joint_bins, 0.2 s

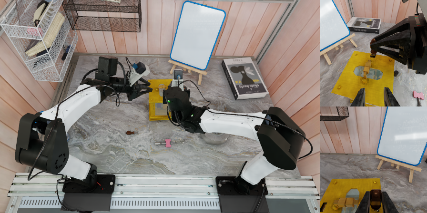R joints 54 93 54 19 50 15, 358 -27 221, 97 5 -23, 5 -100 0, 14. L joints -16 84 59 -14 50 32, 333 77 228, 28 -87 -41, -95 -30 -1, 25. Camera -151 41 839, 54 -2 -84, 1 -100 2

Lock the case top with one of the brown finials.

128 128 128 128 128 128 0 128 128 128 128 128 128 70
